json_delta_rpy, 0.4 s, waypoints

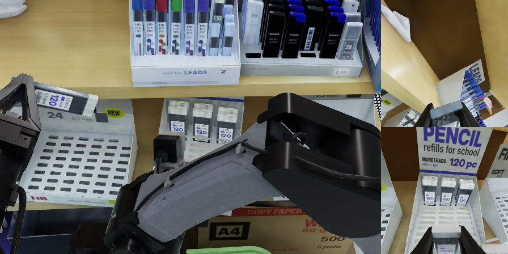R 221 7 104, 96 -22 -18, -20 -97 12, 32. L 179 198 302, 97 -15 19, -24 -39 89, 32. Camera -251 9 717, 67 -1 -74, -1 -100 1

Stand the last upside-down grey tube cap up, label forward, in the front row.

{"right": {"position": {"x": -3.3, "y": -11.4, "z": -5.0}, "rotation": {"roll": 6.8, "pitch": -1.3, "yaw": 2.5}, "grip": 0.30}, "left": {"position": {"x": 0.0, "y": -0.2, "z": 0.2}, "grip": 0.30}}
